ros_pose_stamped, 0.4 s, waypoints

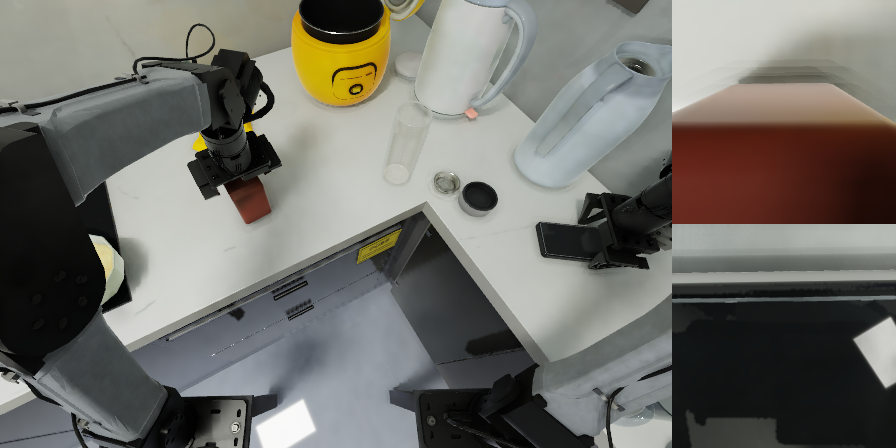R 278 -494 14, -1 2 -100, -98 18 2, 92. L 397 166 70, 21 13 -97, 50 -87 -1, 92. Camera 53 0 549, 46 -2 -89, -2 -100 1
right_pose: {position: {x: 0.2781, y: -0.4938, z: 0.0138}, orientation: {x: 0.639, y: -0.769, z: -0.010, w: 0.000}}
right_gripper: {position: 0.0922}
left_pose: {position: {x: 0.3973, y: 0.1661, z: 0.0704}, orientation: {x: -0.959, y: -0.255, z: -0.118, w: 0.038}}
left_gripper: {position: 0.0922}

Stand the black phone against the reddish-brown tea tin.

right_pose: {position: {x: 0.2779, y: -0.4931, z: 0.0131}, orientation: {x: 0.644, y: -0.765, z: -0.007, w: -0.002}}
right_gripper: {position: 0.0589}
left_pose: {position: {x: 0.3966, y: 0.1668, z: 0.0704}, orientation: {x: -0.959, y: -0.256, z: -0.116, w: 0.039}}
left_gripper: {position: 0.0522}
